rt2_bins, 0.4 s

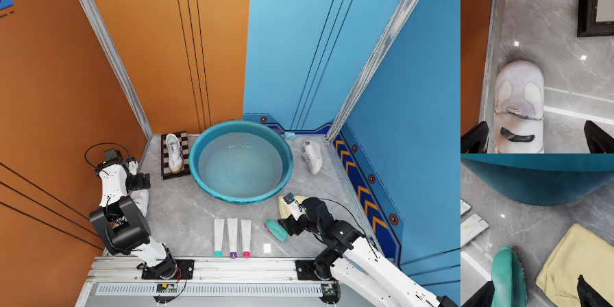R 181 -178 109, 54 39 -75, 61 -79 3, 84. L 297 477 130, 24 7 -97, 21 -98 -2, 96. Camera -124 57 882, 64 1 -77, 1 -100 0

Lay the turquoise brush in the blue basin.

0 116 144 123 121 141 147 34 118 140 130 121 154 128 0
